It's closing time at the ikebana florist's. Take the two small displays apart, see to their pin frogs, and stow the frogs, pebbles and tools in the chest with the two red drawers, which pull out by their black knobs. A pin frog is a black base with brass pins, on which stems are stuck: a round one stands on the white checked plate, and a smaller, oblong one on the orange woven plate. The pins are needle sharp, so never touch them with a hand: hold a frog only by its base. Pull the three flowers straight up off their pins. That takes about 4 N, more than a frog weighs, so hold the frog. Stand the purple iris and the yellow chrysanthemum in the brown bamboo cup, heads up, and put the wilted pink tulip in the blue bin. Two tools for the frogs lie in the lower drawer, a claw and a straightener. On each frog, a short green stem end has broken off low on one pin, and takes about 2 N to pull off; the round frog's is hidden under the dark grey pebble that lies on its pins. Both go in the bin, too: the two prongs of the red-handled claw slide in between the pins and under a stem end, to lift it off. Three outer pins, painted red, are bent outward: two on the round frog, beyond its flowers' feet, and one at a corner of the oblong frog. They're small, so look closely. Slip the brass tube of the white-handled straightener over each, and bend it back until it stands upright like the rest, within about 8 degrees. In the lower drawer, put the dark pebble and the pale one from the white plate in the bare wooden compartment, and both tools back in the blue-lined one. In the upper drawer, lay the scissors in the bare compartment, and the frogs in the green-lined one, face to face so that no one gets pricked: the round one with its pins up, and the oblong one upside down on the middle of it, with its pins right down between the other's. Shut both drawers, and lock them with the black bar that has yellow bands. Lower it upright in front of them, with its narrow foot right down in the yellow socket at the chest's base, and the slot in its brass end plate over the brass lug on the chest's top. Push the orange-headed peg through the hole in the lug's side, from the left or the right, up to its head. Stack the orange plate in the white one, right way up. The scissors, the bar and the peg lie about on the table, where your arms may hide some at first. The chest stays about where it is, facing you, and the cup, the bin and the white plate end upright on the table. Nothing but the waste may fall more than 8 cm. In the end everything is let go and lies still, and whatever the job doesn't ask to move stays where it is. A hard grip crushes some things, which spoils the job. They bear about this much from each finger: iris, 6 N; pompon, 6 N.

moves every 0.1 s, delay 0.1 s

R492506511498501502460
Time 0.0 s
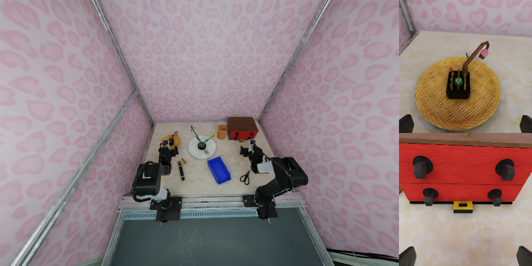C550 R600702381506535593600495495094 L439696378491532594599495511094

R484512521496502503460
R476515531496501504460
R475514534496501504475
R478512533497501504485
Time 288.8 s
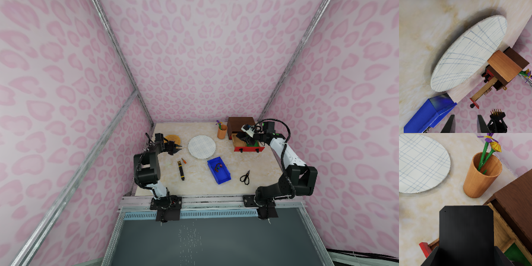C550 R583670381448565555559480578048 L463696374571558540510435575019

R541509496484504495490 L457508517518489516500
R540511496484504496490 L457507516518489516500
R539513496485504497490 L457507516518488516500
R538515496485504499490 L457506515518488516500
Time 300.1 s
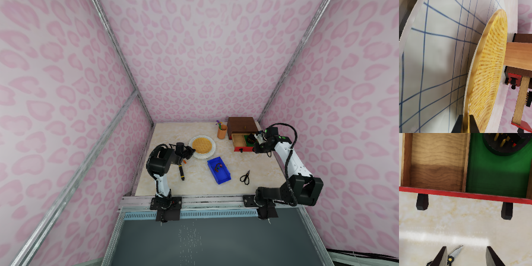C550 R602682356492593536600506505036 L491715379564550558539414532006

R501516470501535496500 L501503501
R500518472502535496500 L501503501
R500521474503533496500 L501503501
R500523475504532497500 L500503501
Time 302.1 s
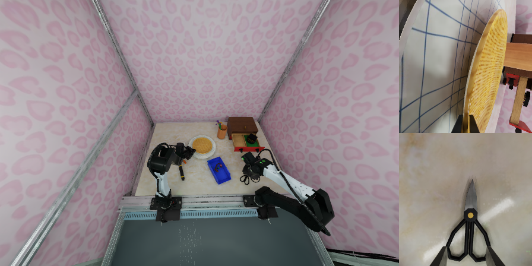C550 R589708324514597522582501443036 L491716380565549559536413532006

R508501504504504496500
R509500505505504496500
R509500505505503496500
R509500505505503495500
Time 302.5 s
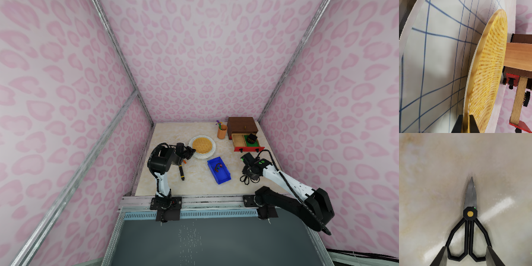C550 R589709324514597522582501442036 L491716380565549559536413532006

R508499504504503496500
R506498504503502497500
R503499503
hold
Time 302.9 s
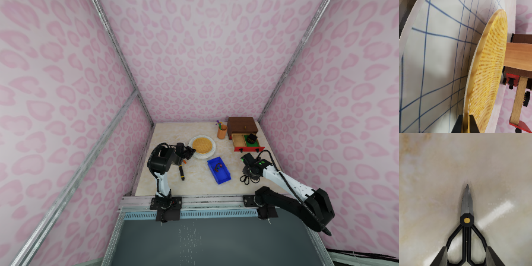C550 R590709325518595524580500440036 L491716380565549559536413532006

hold
hold
hold
R499510507502499501500 L500501500500500501517
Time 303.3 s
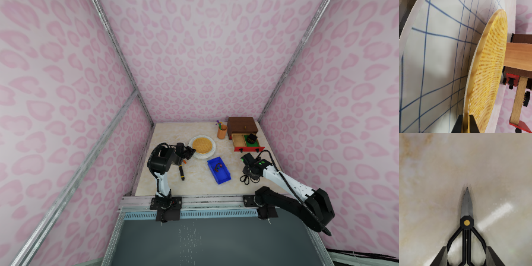C550 R591709325519595525580500440036 L491716380565549559536413532006

R499520516505499503500 L500500500500500501517
R501527515503499502500 L500498501501500500513
R502526514 L500494504
R501521509500498501500 L495493500
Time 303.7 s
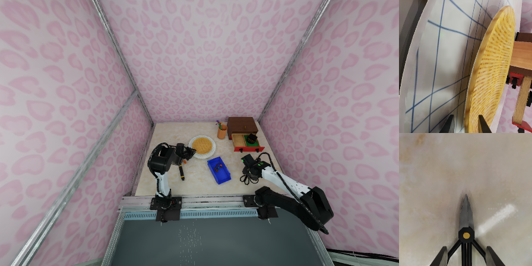C550 R592715327519595526579501439036 L491717379565551557537414535021

R502517503499499501500 L491492495502501500500
R499509503 L487493489
R498505502 L483493485500500500500
R497502503 L482489485
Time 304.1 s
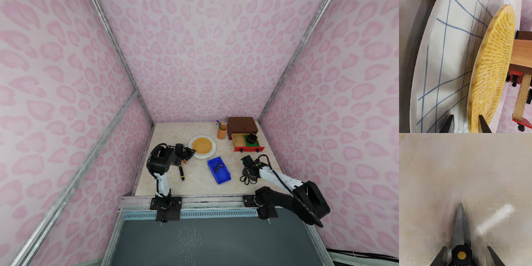C550 R594720327520595525579499438036 L489717377566550556537414534021

R497501502 L483485486
R498501500 L485482489
R498501500 L489479493
R498501500 L492477495503500500500
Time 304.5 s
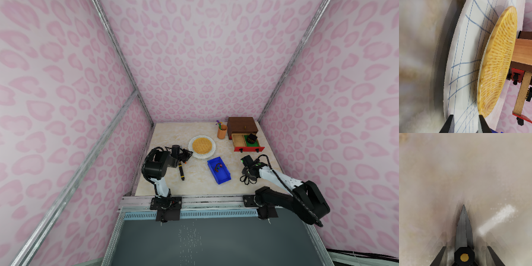C550 R594721328520595526579500438036 L484716371564553555538416538021

R497501500 L493474497505500500500
R497501500 L493476496505500501500
L493479496504500503500
L494483493503501506500
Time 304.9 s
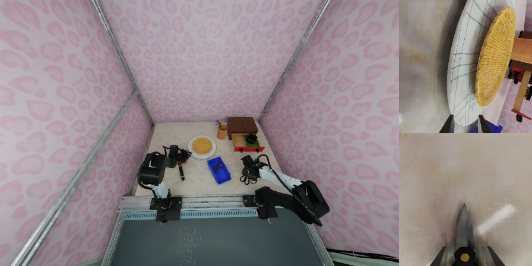C550 R593721328519595525579500439036 L482712368563556554539417540021

L493486492502501509500
R500499500500500500473 L490485489503501513500
R500499500500500500473 L487484488503500517500
R500499500500500500486 L485479483503500522500
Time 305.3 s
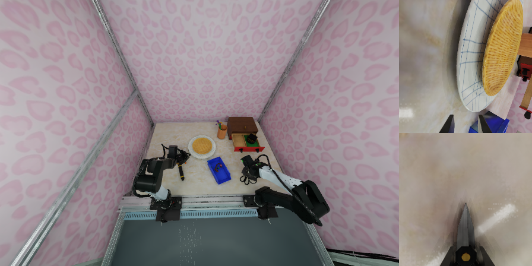C550 R593721328519595525579500439020 L479710363559563551547422542021

R500499500500500500491 L484476478503501525500
R500499500500500500491 L482476475503501528527
R500499500500500500491 L479478475502500529527
L478484475502499530514
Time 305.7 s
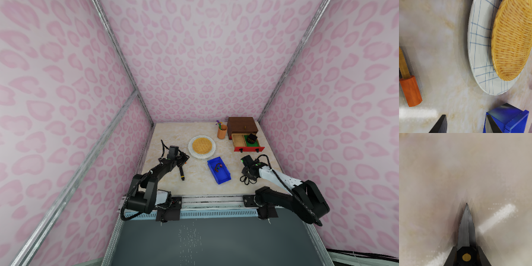C550 R593721328518595525579500439018 L476705354545575549564435541041

L477486476502498530500
L477487477504498530500
L477486479505497529500
L478488481507496528500
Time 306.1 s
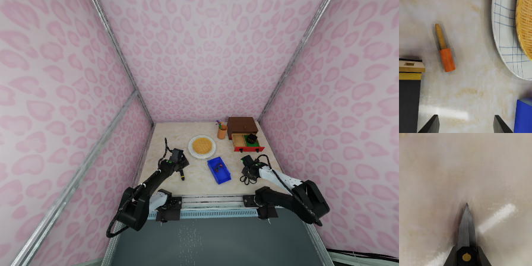C550 R593721328519595524579500439018 L473704342524586544582457539048

L479490482507495527500
L482495483507495524500
L484498485507494521500
L486499490508494516500
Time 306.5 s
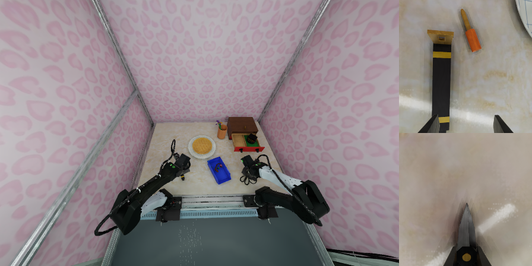C550 R593721328519595524579500439018 L470705332503590543592481534048

L488501493507495512500
L490503495506495510500
L493502497505496508500
L495501498505497506500
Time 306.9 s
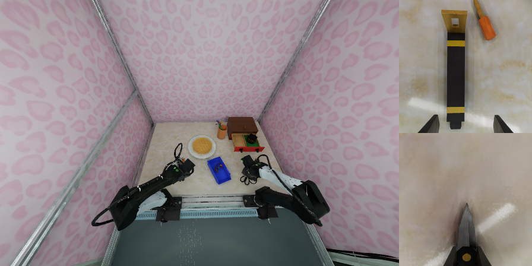C550 R593721327519595524579500439018 L469707327492589544595493532048

L495500499505497505500
L496500500505497505500
L496501500505498505500
L496501500505498505500
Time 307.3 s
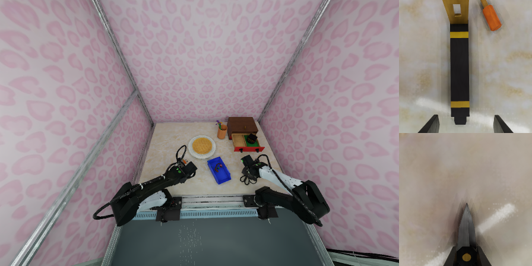C550 R593721328519595524579500439018 L469709325488589543595498530048

L496499502506497503500
L497497504506497502500
L496496506506496501500
L497496506506496500500
